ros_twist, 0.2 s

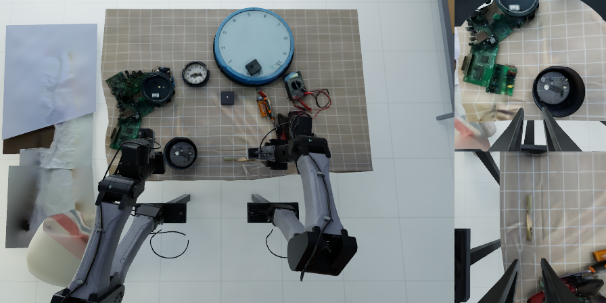R 223 -180 98, 0 43 -90, 100 0 0, 36. L 225 208 127, 42 2 -91, -1 -100 -2, 31. Camera 161 -44 823, 11 0 -99, 0 -100 0

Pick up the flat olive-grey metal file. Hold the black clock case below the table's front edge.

right_twist: {linear: {x: 0.001, y: -0.001, z: 0.003}, angular: {x: 0.00, y: 0.00, z: 0.00}}
right_gripper: {position: 0.036}
left_twist: {linear: {x: -0.002, y: -0.002, z: 0.001}, angular: {x: 0.00, y: 0.00, z: 0.00}}
left_gripper: {position: 0.032}
